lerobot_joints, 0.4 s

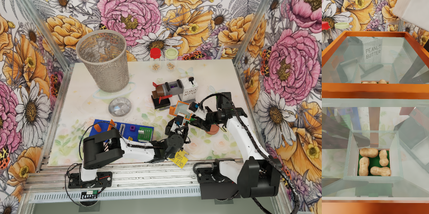R joints 1 65 45 -49 -41 -59, 230 -194 145, 28 65 -70, 92 -39 0, 37. L joints -78 113 58 41 -54 -12, 230 -134 156, 91 -39 -14, -39 -92 0, 50. Camera -155 -19 937, 51 -2 -86, -4 -100 0
{"right_j1.pos": 1.2, "right_j2.pos": 65.1, "right_j3.pos": 44.9, "right_j4.pos": -48.6, "right_j5.pos": -40.6, "right_j6.pos": -58.5, "right_grip.pos": 38, "left_j1.pos": -78.1, "left_j2.pos": 113.0, "left_j3.pos": 58.0, "left_j4.pos": 40.6, "left_j5.pos": -54.3, "left_j6.pos": -11.9, "left_grip.pos": 53}

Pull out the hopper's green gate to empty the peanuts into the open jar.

{"right_j1.pos": 1.2, "right_j2.pos": 64.9, "right_j3.pos": 44.8, "right_j4.pos": -48.7, "right_j5.pos": -40.6, "right_j6.pos": -58.5, "right_grip.pos": 13, "left_j1.pos": -78.1, "left_j2.pos": 113.0, "left_j3.pos": 58.0, "left_j4.pos": 40.6, "left_j5.pos": -54.3, "left_j6.pos": -11.9, "left_grip.pos": 41}
